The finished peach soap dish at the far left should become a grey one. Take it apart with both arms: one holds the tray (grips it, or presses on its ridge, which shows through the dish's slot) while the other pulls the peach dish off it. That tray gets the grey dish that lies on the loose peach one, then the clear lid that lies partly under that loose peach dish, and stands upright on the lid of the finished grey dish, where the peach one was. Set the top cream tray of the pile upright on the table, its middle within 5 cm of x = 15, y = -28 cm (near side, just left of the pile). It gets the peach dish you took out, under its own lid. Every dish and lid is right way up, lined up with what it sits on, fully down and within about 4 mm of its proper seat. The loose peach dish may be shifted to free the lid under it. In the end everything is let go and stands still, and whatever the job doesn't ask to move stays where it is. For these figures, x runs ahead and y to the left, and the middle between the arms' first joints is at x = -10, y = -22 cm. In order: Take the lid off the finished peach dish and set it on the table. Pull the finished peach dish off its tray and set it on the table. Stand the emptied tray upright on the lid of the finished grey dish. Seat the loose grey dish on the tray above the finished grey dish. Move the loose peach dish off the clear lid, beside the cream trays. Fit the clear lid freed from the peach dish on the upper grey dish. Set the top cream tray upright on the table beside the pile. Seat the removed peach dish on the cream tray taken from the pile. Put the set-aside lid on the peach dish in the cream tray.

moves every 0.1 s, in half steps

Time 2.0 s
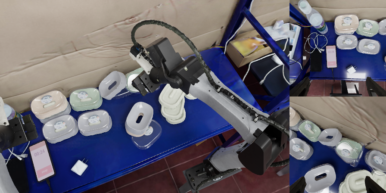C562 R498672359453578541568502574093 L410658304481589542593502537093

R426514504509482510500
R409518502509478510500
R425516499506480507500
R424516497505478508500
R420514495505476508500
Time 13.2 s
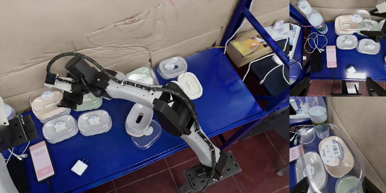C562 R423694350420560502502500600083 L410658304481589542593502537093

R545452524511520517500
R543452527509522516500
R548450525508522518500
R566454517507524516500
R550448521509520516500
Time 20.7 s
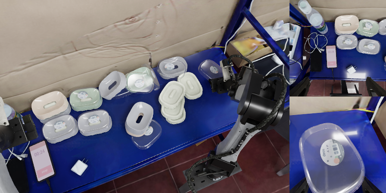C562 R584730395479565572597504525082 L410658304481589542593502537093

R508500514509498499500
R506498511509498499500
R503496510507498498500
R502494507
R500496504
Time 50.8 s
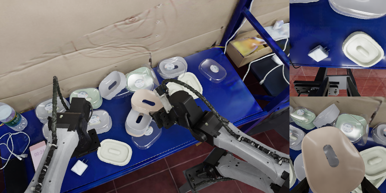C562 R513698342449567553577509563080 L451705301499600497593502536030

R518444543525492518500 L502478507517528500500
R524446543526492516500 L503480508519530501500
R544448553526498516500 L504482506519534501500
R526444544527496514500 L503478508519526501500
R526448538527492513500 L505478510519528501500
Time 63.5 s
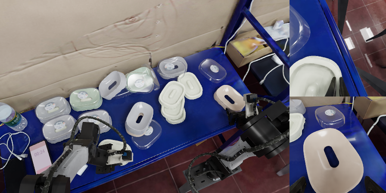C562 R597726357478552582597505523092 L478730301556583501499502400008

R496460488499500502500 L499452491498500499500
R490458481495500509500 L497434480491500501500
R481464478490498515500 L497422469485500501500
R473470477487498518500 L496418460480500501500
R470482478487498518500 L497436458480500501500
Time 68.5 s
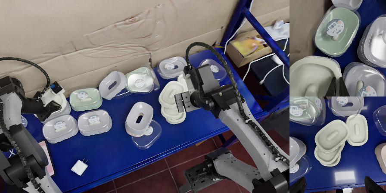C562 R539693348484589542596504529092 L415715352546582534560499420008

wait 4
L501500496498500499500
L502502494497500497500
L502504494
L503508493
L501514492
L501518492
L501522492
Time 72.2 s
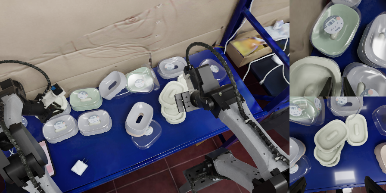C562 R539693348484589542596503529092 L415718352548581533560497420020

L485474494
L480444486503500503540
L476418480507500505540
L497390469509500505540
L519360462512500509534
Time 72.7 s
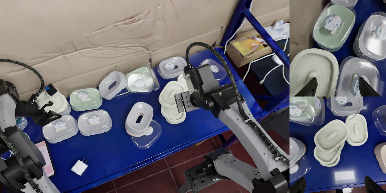C562 R539693348484589542596503529092 L412711348548581532560496420078

L551362468517502511524
L571386476520502510507
L574428481515502506500
L580466492515500501500
L579482500517498500500
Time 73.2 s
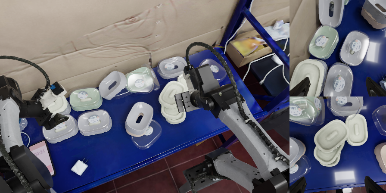C562 R539693348484589542596503529092 L424696342547581537559503419093

L578482504521496502500
L579470507523496502500
L576466508525494501500
L578470504522494500500
L580472503520492499500
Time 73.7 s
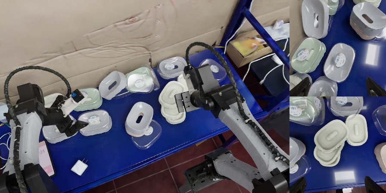C562 R539693348484589542596503529092 L443698337549578539558504419093

L581472506520492497500
L580474505520492497500
L577474506520490499500
L574476507522488500500
L570476508521488502500
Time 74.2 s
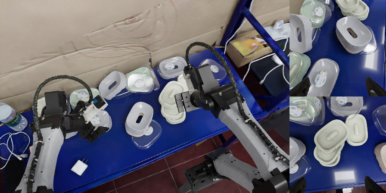C562 R539693348484589542596503529092 L462699333553575541558503419093

L565488508516486502500
L561496508513486501500
L557504507511486500500
L541498511511488500500
L530494516515488501500
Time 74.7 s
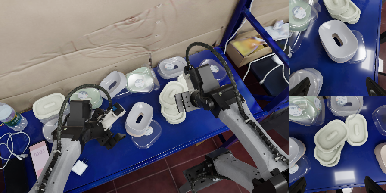C562 R539693348484589542596503529092 L476705328553575539559500419093

L523492519516488502500
L521494517514490503500
L519490518514492503500
L515486523516492502500
L512490520516492502500
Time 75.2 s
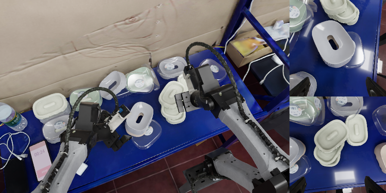C562 R539693348484589542596503529092 L481708327553576539560499420093

L511492517514494503500
L510490519514494503500
L511488521515494501500
L510490519515494501500
L505490519512494502500
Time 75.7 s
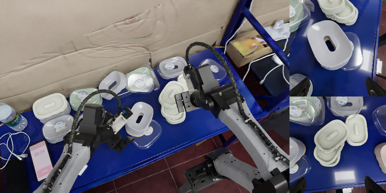C562 R539693348484589542596503529092 L483709327553575539560498420093

L503488520514494503500
L500486522514494503500
L498486521514494503500
L498486521514494503500
L499486519514496503500
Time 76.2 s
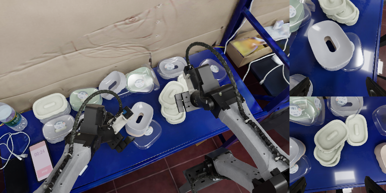C562 R539693348484589542596503529092 L483709327552575540561500421093

L500486517512496502500
L499486513508498501500
L499488508506498500500
L499490504
L499490502
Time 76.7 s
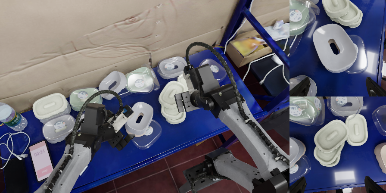C562 R539693348484589542596503529092 L483708329551574544563504422093

L500494500
hold
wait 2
L507512505
L514524509
L521536517
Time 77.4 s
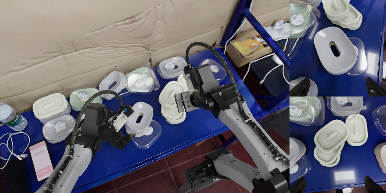C562 R539693348484589542596503529092 L484708330551573545562505422093

L521546519
L518544520
L511530517
L509524514
L508524512
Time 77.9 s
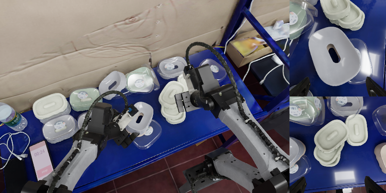C562 R539693348484589542596503529092 L487713333551573545562504422093

L509528510
L510532508
L508532507
L509530505
L505526504
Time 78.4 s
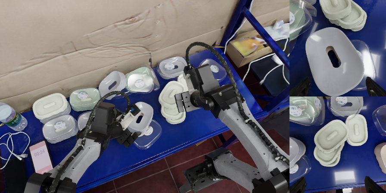C562 R539693348484589542596503529092 L489716334551573545562505422093

L503520503
L502518501
L500518500
L501518498
L501518498
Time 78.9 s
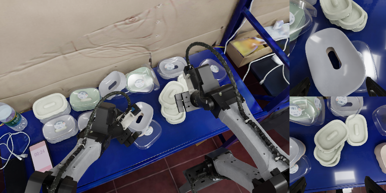C562 R539693348484589542596503529092 L489716335551573545562505422093

L499516497
L499510497
hold
hold
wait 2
L500500500498500499494
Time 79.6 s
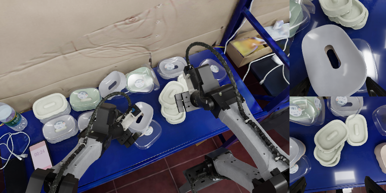C562 R539693348484589542596503529092 L489718334551574544562504422093

L500500500498500499494
L500500500498500499489
L500498500499500497489
L500498500499500497489
L500498500498500499489
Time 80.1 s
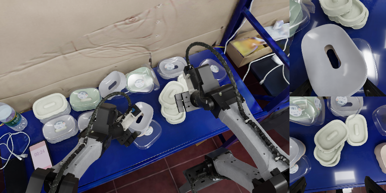C562 R539693348484589542596503529092 L489718334551574544563504422082

L502498501500502500494
L502498501500502500494
L502498501500500500494
L502498501500502500504
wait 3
L502488501
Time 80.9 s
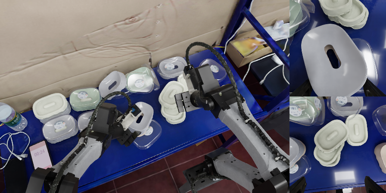C562 R539693348484589542596503529092 L489718334551574544563503422082

L502478501501500498500
L501466496
L500454494501500498500
L494428498504498500500
L491406507510496497500
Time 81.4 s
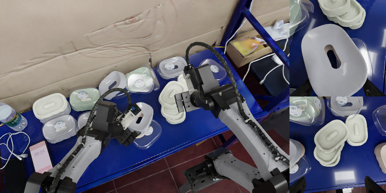C562 R539693348484589542596503529092 L489714333550576542562501422082

L473410513511478498500
L455428517511462498500
L437452514507450498500
L429466518506442500500
L426476514504440500500
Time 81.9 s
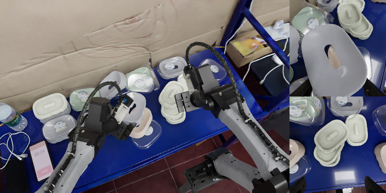C562 R539693348484589542596503529092 L483702336542573554577504436082

L425480512505438498500
L424478514507436498500
L423474516511436498500
L423472517513436499500
L422474519513436499500
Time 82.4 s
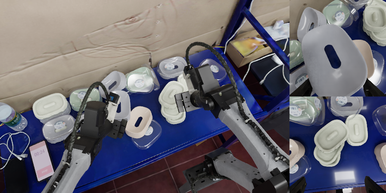C562 R539693348484589542596503529092 L473701336525573564592502461082

L424472520515436501500
L426472521516436502500
L426472519516436502500
L426470519519436501500
L426470519519436501500
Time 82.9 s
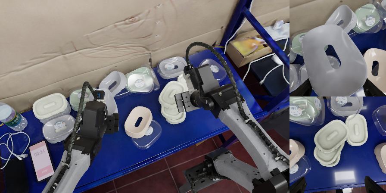C562 R539693348484589542596503529092 L461700337499572569600504497082

L428470520518436503500
L429472522518436503500
L431474525518438505500
L429476522516438504500
L426478519515436506500
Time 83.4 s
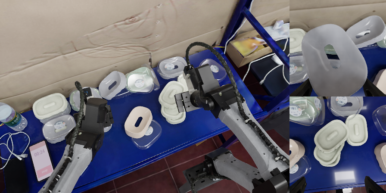C562 R539693348484589542596503529092 L452700340476570568595504530082

L426482514512436507500
L426484508510436508500
L426486504508436507500
L423486500507436509500
L419488499506436511500
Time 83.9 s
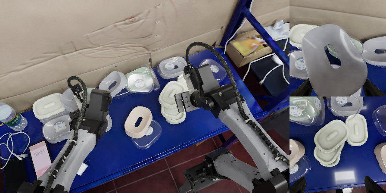C562 R539693348484589542596503529092 L443700343455569557581505558082

L420490495504436512500
R475508486500504500500 L422490491504436512500
R452514475499510502500 L423490490503438514500
R434522466500520500500 L426488487501440513500
R440530466501532498500 L429488484501444515500
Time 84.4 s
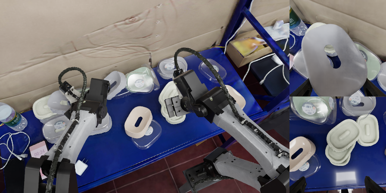C562 R528694343481589542595505532092 L434701345439569538558506581082

R458530475502538494500 L440488483501452515500
R464530477503540497500 L442490484501456515500
R461526479504540500500 L440490488501456515500
R455524476504536500500 L441490492501458515500
R449520476504536501500 L439492498501458515500
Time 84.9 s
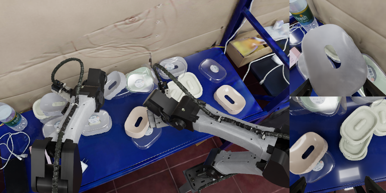C562 R515700335489590541598503520092 L428703347432569523537506593082

R445516477505534504500 L437496503501458515500
R443516476504532506500 L435496507501458515500
R444522478503530503500 L431502512502458516500
R444524483506526502500 L432504515502460516500
R449524487506522502500 L435504514502462518500
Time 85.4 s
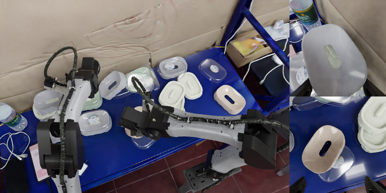C562 R501705329491591540599505509092 L420706354428569511517502599082

R470516495506518500500 L448498501500472517500
R478512500506516500500 L461496489496480516500
R481512504507512498500 L471494480494488517500
R480514501508508497500 L473494486494492517500
R485514501508506495500 L473496486494492517500
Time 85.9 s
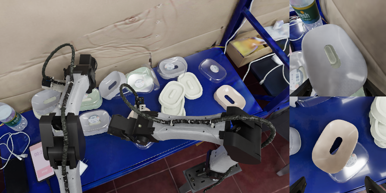C562 R493709326492591540600507504092 L417709357427569504506500600082

R490510503508506495500 L473496487494494517500
R493508506508506497500 L473494487494494515500
R497506507508506495500 L472490489496494516500
R497508507507506494500 L472492489496494516500
R496508505507504494500 L474494490496494516500
